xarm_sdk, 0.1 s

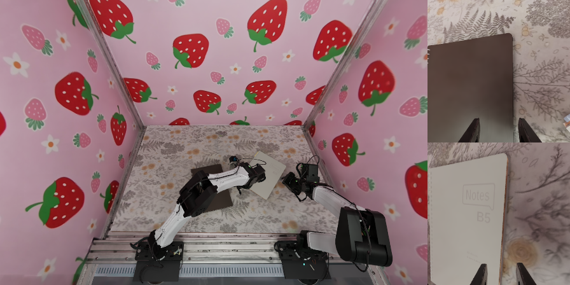R 305 -299 53, 57 20 -80, -47 -71 -51, 30. L 318 4 59, 50 39 -77, 22 -92 -32, 40. Camera -113 68 887, 63 0 -77, 0 -100 -1
right.set_servo_cartesian([305.0, -299.0, 53.0, -147.3, -18.1, -44.9])
right.set_gripper_position(268)
left.set_servo_cartesian([317.9, 4.1, 58.9, -157.2, -33.3, 0.5])
left.set_gripper_position(352)

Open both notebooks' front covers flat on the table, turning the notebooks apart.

right.set_servo_cartesian([303.1, -294.6, 58.0, -145.1, -14.5, -45.9])
right.set_gripper_position(264)
left.set_servo_cartesian([305.6, -2.1, 56.7, -152.0, -29.7, -1.2])
left.set_gripper_position(351)
